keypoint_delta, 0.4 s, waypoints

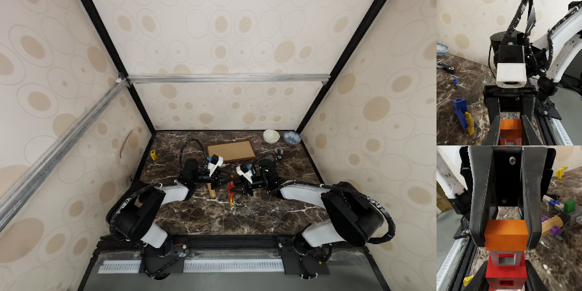R 68 651 279, -97 24 -9, 0 35 94, 34. L 56 595 300, 100 2 -1, -1 -35 -94, 23. Camera 799, 0 77 63, 100 0 0

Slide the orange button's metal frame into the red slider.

R500500500500512532500488468 L501501499500509524499493482
